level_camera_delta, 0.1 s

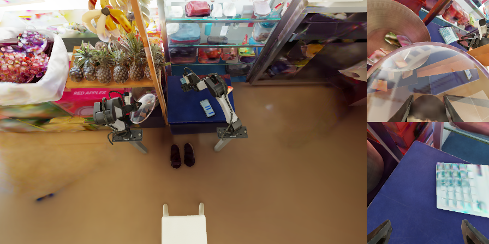R 26 1324 800, -40 77 49, 84 9 54, 87. L -335 1215 572, 55 57 61, 79 -59 -16, 40. Camera 1498, 0 94 33, 100 0 0

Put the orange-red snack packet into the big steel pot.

R520485509495514509501 L500500500500500500460
